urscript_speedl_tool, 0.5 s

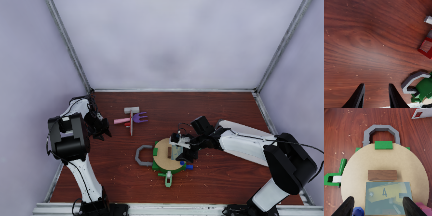R 63 770 397, -69 72 5, 8 1 100, 67. L -298 785 494, 26 97 -5, 91 -23 35, 37. Camera 862, -1 75 66, 100 2 0

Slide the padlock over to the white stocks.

speedl(in_tool([0.001, -0.008, 0.019, 0.03, -0.02, 0.01]), a=5) # right
rq_move(77) # right
speedl(in_tool([0.000, 0.000, 0.000, 0.00, 0.00, 0.00]), a=5) # left
rq_move(155) # left
